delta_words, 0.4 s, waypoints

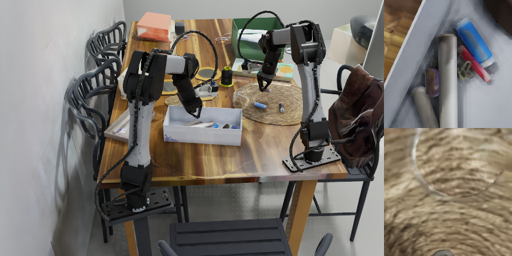R 300 818 1390, -13 99 9, 45 -2 89, 16. L 7 787 1158, 28 94 19, 37 8 -93, 33. Camera 873, 0 60 80, 100 1 0

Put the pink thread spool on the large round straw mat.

R down 34 near 4 tipnear 1 close 5 L left 2 down 41 away 1 tipnear 1 close 1
